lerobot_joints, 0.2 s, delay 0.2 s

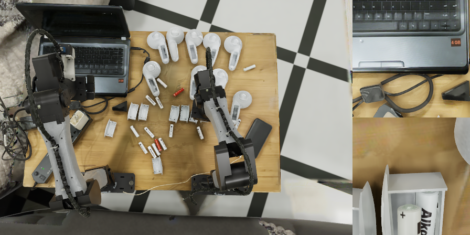R joints 13 90 54 -55 0 20, 240 -144 39, -3 0 -100, -13 -99 0, 11. L joints 13 77 99 -84 5 12, 277 248 306, 48 2 -88, -1 -100 -2, 93. Camera -17 -50 1263, 20 1 -98, 2 -100 0
{"right_j1.pos": 12.9, "right_j2.pos": 89.7, "right_j3.pos": 53.6, "right_j4.pos": -55.1, "right_j5.pos": -0.3, "right_j6.pos": 20.3, "right_grip.pos": 11, "left_j1.pos": 12.6, "left_j2.pos": 77.1, "left_j3.pos": 99.0, "left_j4.pos": -83.7, "left_j5.pos": 5.0, "left_j6.pos": 12.2, "left_grip.pos": 100}

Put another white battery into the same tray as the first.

{"right_j1.pos": 12.8, "right_j2.pos": 90.7, "right_j3.pos": 53.3, "right_j4.pos": -52.9, "right_j5.pos": -0.4, "right_j6.pos": 20.1, "right_grip.pos": 6, "left_j1.pos": 12.6, "left_j2.pos": 77.1, "left_j3.pos": 99.0, "left_j4.pos": -83.7, "left_j5.pos": 5.0, "left_j6.pos": 12.2, "left_grip.pos": 100}
